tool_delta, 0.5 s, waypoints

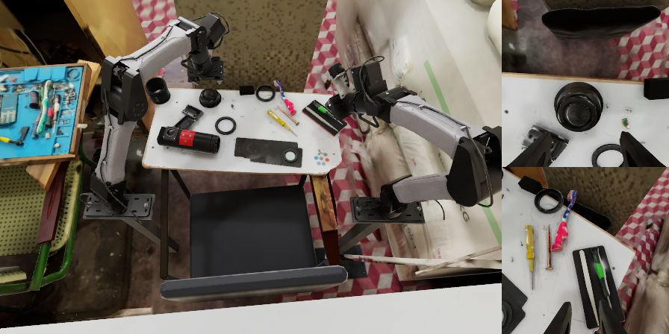R 232 780 582, -35 75 56, 85 0 53, 28. L -160 817 711, 4 98 19, 100 -4 0, 67. Camera 908, -2 90 43, 100 2 0

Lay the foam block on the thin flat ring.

R500500500500500500499 L506537499482508548501
